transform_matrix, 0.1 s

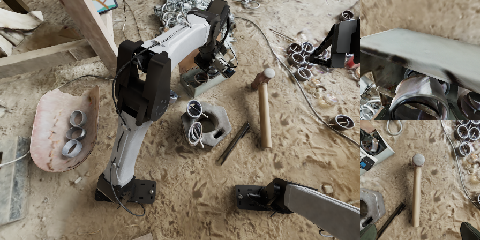R 280 -272 307, 49 1 -87, 2 -100 1, 92. L 490 -65 66, 32 -27 -91, -60 68 -41, 59. Camera 38 26 542, 38 6 -92, 5 -100 -4
right matrix: 0.874 0.024 0.485 0.280 0.023 -1.000 0.007 -0.272 0.485 0.005 -0.874 0.307; gripper: 0.092
left matrix: -0.734 -0.602 0.315 0.490 -0.678 0.683 -0.271 -0.065 -0.052 -0.413 -0.909 0.066; gripper: 0.059

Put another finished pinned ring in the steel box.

right matrix: 0.874 0.024 0.486 0.280 0.023 -1.000 0.007 -0.271 0.486 0.005 -0.874 0.307
left matrix: -0.746 -0.604 0.280 0.484 -0.665 0.693 -0.278 -0.069 -0.027 -0.393 -0.919 0.050; gripper: 0.071
